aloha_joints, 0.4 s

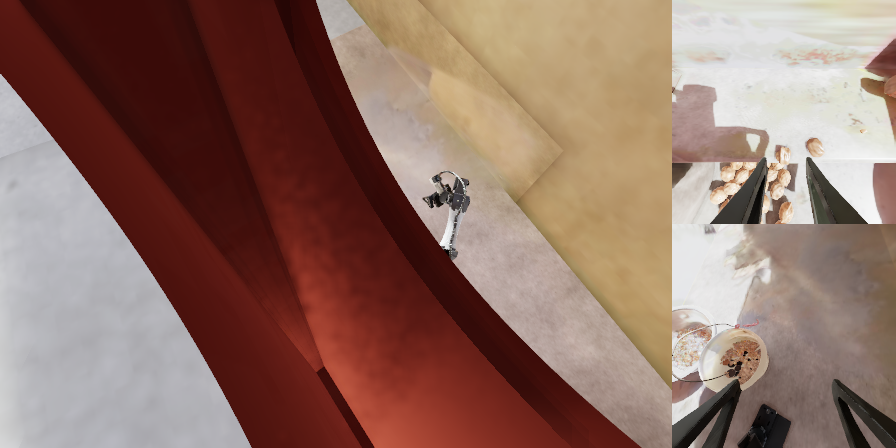R joints -115 70 103 -90 -34 -40, -7 -420 382, 32 -65 -69, -90 -43 -1, 93. L joints -6 92 76 -31 -22 -23, 440 192 212, 67 30 -68, 42 -91 2, 41. Camera 608 384 1904, -7 -43 -90, -99 17 0
[-0.111, 1.602, 1.318, -0.543, -0.381, -0.402, 0.44, -2.000, 1.227, 1.806, -1.568, -0.595, -0.691, 1.00]

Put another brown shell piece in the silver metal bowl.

[-0.102, 1.604, 1.297, -0.530, -0.374, -0.393, 0.44, -2.000, 1.227, 1.806, -1.568, -0.595, -0.691, 1.00]
